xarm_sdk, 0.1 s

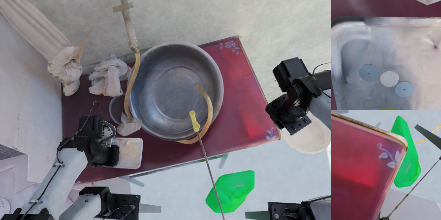R 258 -229 130, 3 3 -100, -83 -56 -4, 0. L 159 317 33, 10 0 -100, -3 -100 0, 19. Camera -5 -1 855, 39 15 -91, 6 -99 -14
right.set_servo_cartesian([258.4, -228.5, 129.6, -177.7, 0.4, -55.9])
right.set_gripper_position(0)
left.set_servo_cartesian([158.9, 317.2, 32.7, -179.8, -5.5, -1.6])
left.set_gripper_position(178)

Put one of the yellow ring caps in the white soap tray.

right.set_servo_cartesian([258.4, -228.5, 129.6, -177.6, 0.3, -55.9])
left.set_servo_cartesian([162.3, 316.7, 32.8, -179.6, -6.4, -1.6])
left.set_gripper_position(296)
